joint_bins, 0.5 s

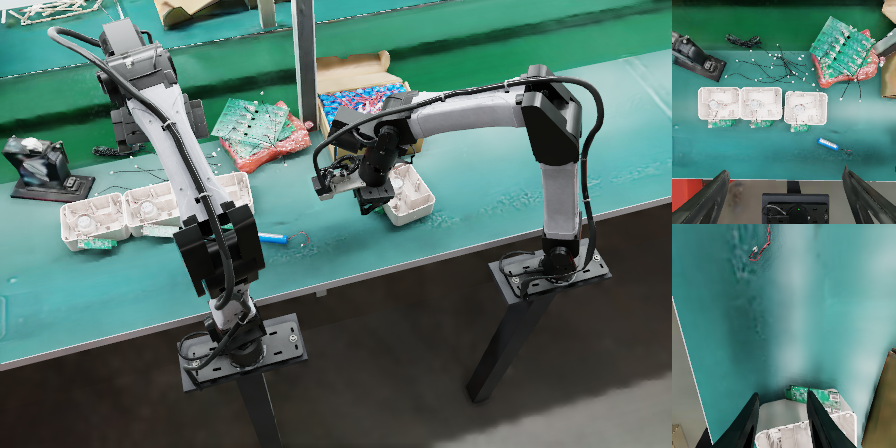R joints 56 109 83 -53 0 -33, 219 24 77, 9 17 -98, 100 -2 9, 38. L joints 12 78 99 -86 6 12, 273 353 301, 44 0 -90, -1 -100 -1, 92. Camera -443 269 1004, 55 -16 -82, -27 -96 0

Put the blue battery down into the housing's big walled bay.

141 153 151 156 127 171 111 128 128 128 128 128 128 255
